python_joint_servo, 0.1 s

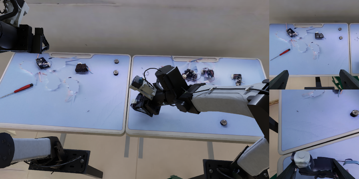R joints 46 98 44 8 -26 -16, 225 35 63, 11 76 -64, 96 -24 -12, 62. L joints 12 77 98 -84 7 10, 274 350 311, 47 -1 -88, 0 -100 2, 92. Camera -79 1 727, 47 7 -88, 8 -100 -4
right.servo_j([0.807, 1.708, 0.768, 0.142, -0.459, -0.271])
right.gripper.move(0.062)
left.servo_j([0.212, 1.337, 1.703, -1.460, 0.114, 0.180])
left.gripper.move(0.092)

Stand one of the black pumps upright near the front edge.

right.servo_j([0.794, 1.795, 0.633, 0.486, -0.594, -0.305])
right.gripper.move(0.055)
